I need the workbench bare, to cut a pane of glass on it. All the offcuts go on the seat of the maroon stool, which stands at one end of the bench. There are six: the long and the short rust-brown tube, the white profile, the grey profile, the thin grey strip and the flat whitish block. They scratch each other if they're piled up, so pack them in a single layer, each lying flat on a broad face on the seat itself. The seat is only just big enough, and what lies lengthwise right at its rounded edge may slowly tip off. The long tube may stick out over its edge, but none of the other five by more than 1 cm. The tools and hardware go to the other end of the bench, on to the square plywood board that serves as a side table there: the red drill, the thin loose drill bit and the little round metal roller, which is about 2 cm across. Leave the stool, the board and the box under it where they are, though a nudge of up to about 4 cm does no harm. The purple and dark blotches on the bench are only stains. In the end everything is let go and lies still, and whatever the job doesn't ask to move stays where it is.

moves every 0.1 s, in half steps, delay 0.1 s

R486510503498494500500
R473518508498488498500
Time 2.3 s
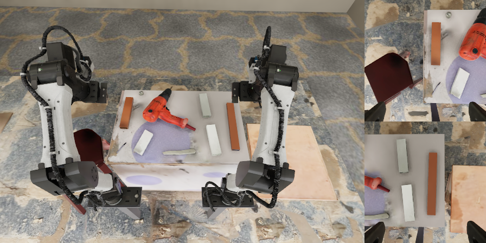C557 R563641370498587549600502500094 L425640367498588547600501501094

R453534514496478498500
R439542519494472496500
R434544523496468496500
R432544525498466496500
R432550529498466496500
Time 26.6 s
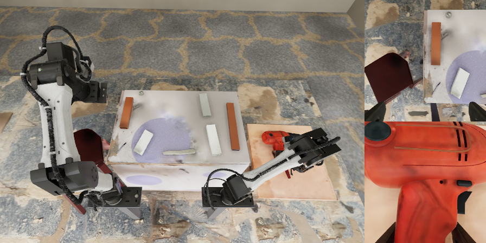C557 R638750366493571570600503507059 L425640367498588547600501501094

R500506504
R498506502
R498506500
R498504500
R498504498
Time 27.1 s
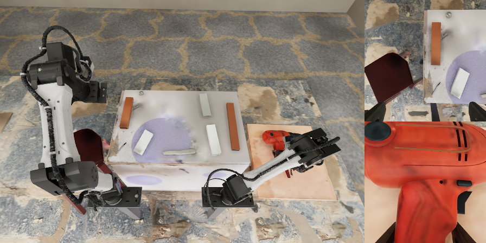C557 R639750367494570571600503506059 L425640367498588547600501501094

R496504498
R496504498
R498504498
R498504496
R498504496
R498504496
R498502496498500500535
R498500496498500500535
R498502494496500500529
R482522475485504507500
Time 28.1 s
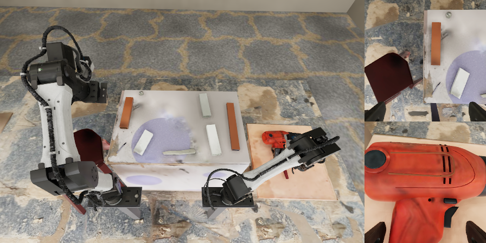C557 R641747370495565576600498509093 L425640367498588547600501501094

R479530467479506510500
R479534465477508510500
R479534463477508510500
R481534463477508510500
R481534463477508510500
R481534465477508510500
R483530467479508510500
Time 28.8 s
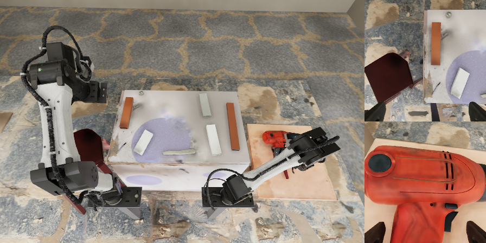C557 R641747371494564577600497510093 L425640367498588547600501501094

R488524473483506507500
R494516480486506505500
R499508488492504503500
R502504494
hold
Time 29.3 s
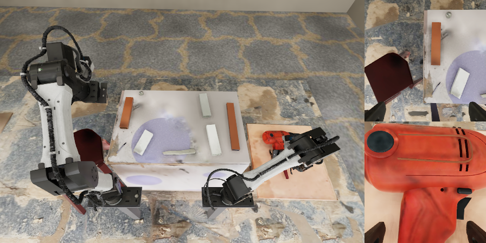C557 R639750367494570571600501507093 L425640367498588547600501501094

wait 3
R504490504502500498500
R506478506
R511458509504502496500
R513442511506502496500
R506438506
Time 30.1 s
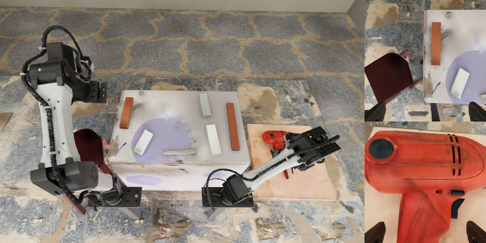C557 R640746368495570571600499507093 L425640367498588547600501501094

R498442500500502502500
R488450495498500506500
R483454493497500510500
R481456491497500510500
R479456492495500508500
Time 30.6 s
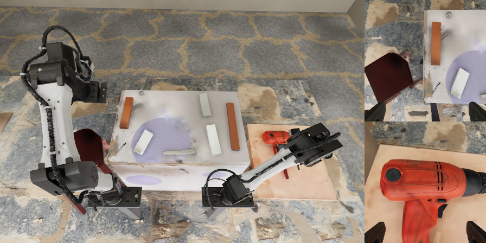C557 R641734368497569572600498507093 L425640367498588547600501501094

R476454496494500506500
R472454498492500507500
R464460503490500505473
R457466509488500507473
R449470510486502507486
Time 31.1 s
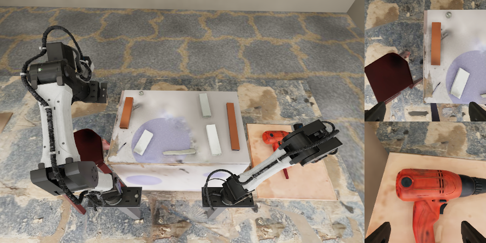C557 R638723368496571570600499507074 L425640367498588547600501501094

R451472510486502505500
R452470508484504505500
R455468509484504503500
R454468507484506503500
R450470508484506505500
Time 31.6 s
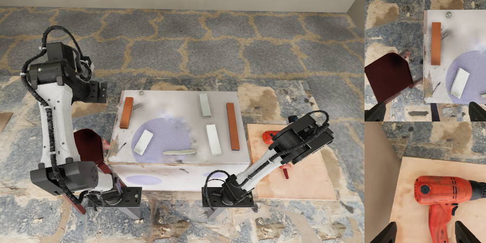C557 R629715370496576565600499507067 L425640367498588547600501501094

R450468506482506505500
R450468508482506505500
R448466506480506506500
R446466504480506504500
R446468504480508504500
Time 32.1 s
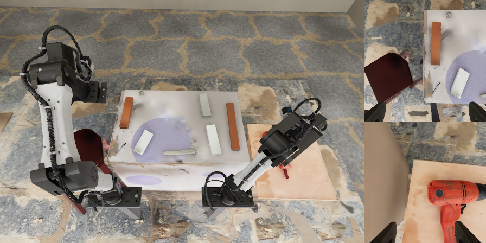C557 R619705373496581558600500506067 L425640367498588547600501501094

R446468506480508504500
R438474507476508504500
R433478509474508502500
R431480513474510500500
R435478515474512498500
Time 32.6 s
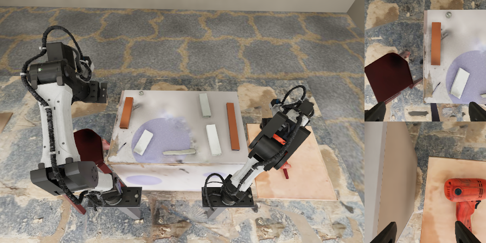C557 R605699375495588548600502506067 L425640367498588547600501501094

R441482517476512498500
R445484518476514496500
R447488518477514494500
R445488520477514494500
R445488520479514494500
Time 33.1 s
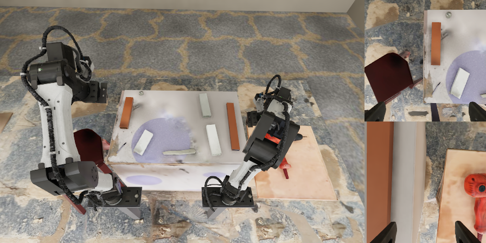C557 R589698378495594533600504505067 L425640367498588547600501501094

R450488522479514494500
R467494517483512493500
R475500514484512495500
R479510512484512495500
R475512514484510495500
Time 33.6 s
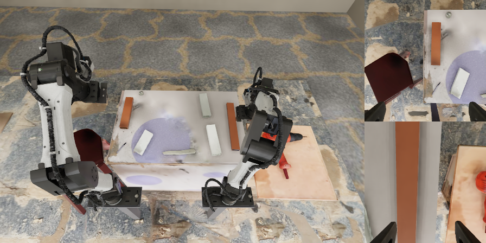C557 R578695381497597525600503502067 L425640367498588547600501501094

R477514514484508495500
R489514513488508497500
R495512512490506497500
R495512512490506497500
R489512515490504495500
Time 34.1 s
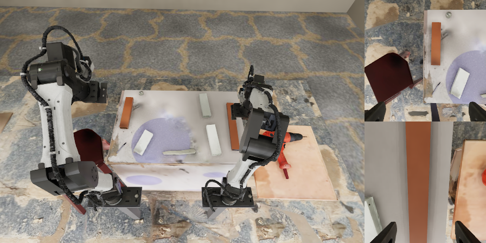C557 R573695382498598519600502499067 L425640367498588547600501501094

R487514517490504495500
R489514515490504495500
R495514514490504497500
R501514512492504497500
R503514512494504496500
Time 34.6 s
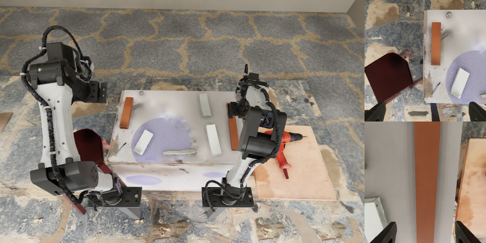C557 R570695383498599516600502498067 L425640367498588547600501501094

R505514510494502496500
R505514512494502496500
R505514512494502494500
R505514512496500494500
R505510510
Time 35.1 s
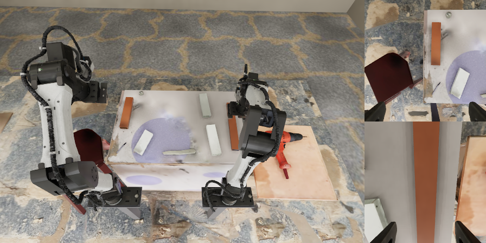C557 R570695383499599515600502497067 L425640367498588547600501501094

R504504506
R505500508
R502500506
R500500502
R498502502
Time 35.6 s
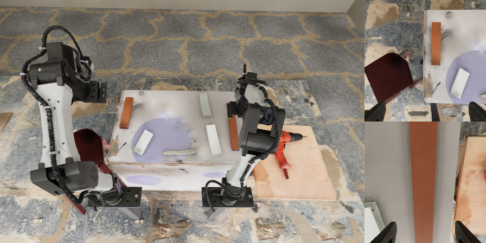C557 R570696384501599513600500497067 L425640367498588547600501501094

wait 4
R498514496
R497530488
R495546486
R495556484
R498540494
R498538502
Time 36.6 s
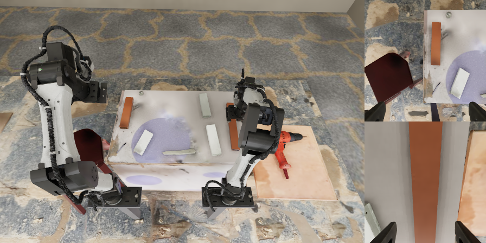C557 R569702382500599512600500498067 L425640367498588547600501501094

R498536504
R498540500
R498534496
R500528496
R500526498
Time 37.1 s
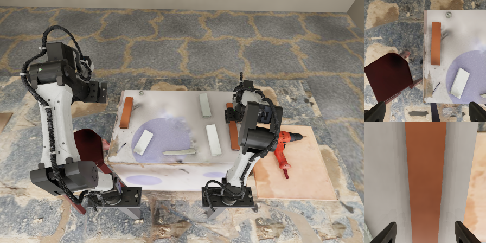C557 R570707383501599513600500498067 L425640367498588547600501501094

R498528498
R498528494
R498528494
R498526494
R498522494
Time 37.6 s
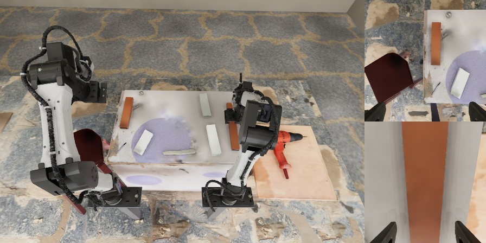C557 R570709384501599514600500497067 L425640367498588547600501501094

R497520492
R497516490
R497514488
R497514488
R497514488
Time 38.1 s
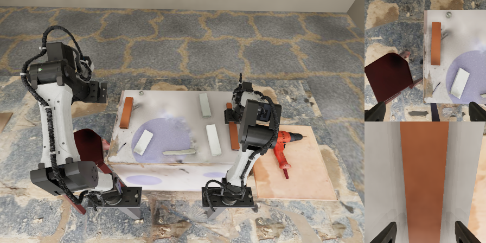C557 R570710385501599514600500497067 L425640367498588547600501501094

R497512490
R500506494
hold
hold
hold
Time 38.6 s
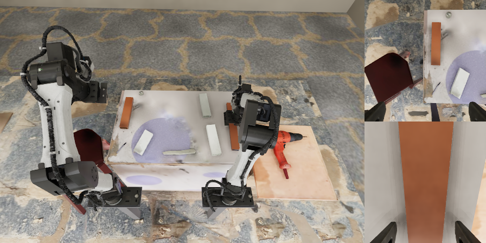C557 R569712383501599513600500497067 L425640367498588547600501501094

R500500500500502502460
R500500500498502502460
R500500500498500502460
R500500500498500502465
R500500500498500500465
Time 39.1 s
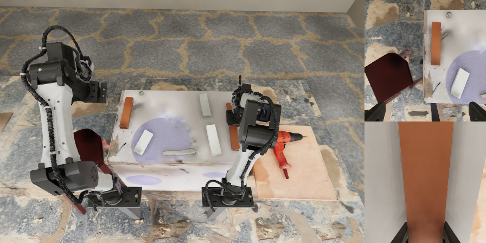C557 R569712383501599513600500497036 L425640367498588547600501501094

R500500500500500500465
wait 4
R502484504502500500490
R502468506506500500490
R503450510508500499490
R501430510510500497490
R499420510508500497490
R496416504506500500490
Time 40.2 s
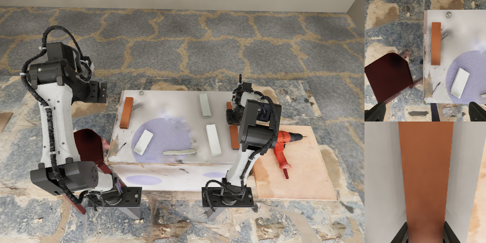C557 R570710384500599513600500497036 L425640367498588547600501501094

R488416501
R478416496504500500490
R454422496502500500490
R434426497
R420438498
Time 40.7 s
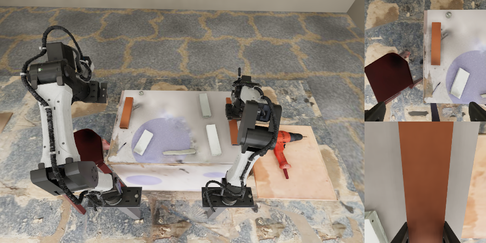C557 R566702385500599511600501498036 L425640367498588547600501501094

R416446498506504498490
R418452502506506498490
R418454506508506497490
R421458510510508497490
R420464508508508497490
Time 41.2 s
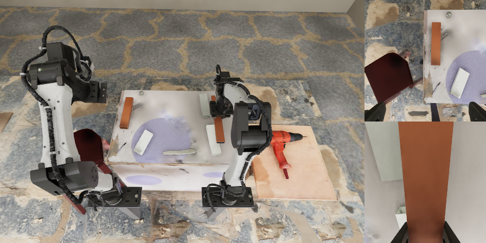C557 R547698386498599510600501501036 L425640367498588547600501501094

R422470508506508498490
R422476508504508498490
R422484508502508496490
R422486506502508496490
R422488506504508496490
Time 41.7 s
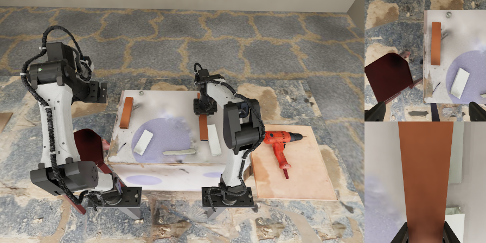C557 R528697387498599512600502501036 L425640367498588547600501501094

R422490508504508496490
R424496508504508496490
R425500510504508496490
R424502508502508496490
R425502510504506498490
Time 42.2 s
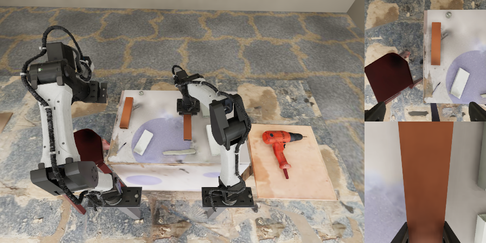C557 R510699389499599512600501500036 L425640367498588547600501501094

R427502510504506498490
R434500507504506498490
R454494507504506496490
R464492505504506496490
R472490504504504496490
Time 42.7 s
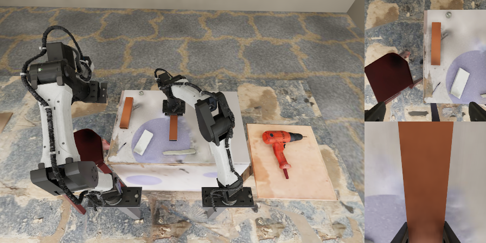C557 R495703390498599512600502499036 L425640367498588547600501501094

R472490504504504496490
R474492502
R484490499
R490488499
R492486501
